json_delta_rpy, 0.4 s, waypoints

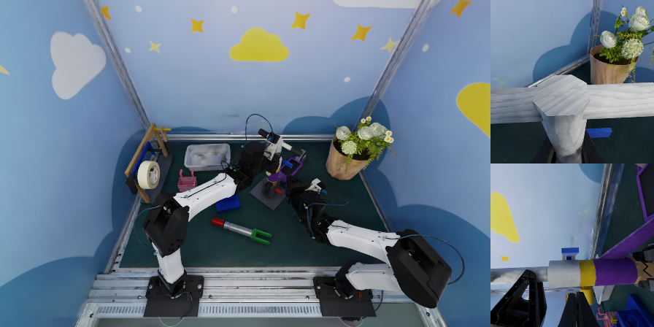R 342 -122 222, 98 20 -8, -8 -1 -100, 0. L 413 -74 285, 72 -64 -26, -66 -75 1, 24. Camera -142 54 870, 65 0 -76, 0 -100 0

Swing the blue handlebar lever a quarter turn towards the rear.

{"right": {"position": {"x": 18.1, "y": -0.5, "z": 1.8}, "rotation": {"roll": 0.0, "pitch": 0.0, "yaw": 0.2}}, "left": {"position": {"x": 0.1, "y": 0.1, "z": 0.0}, "grip": 0.00}}
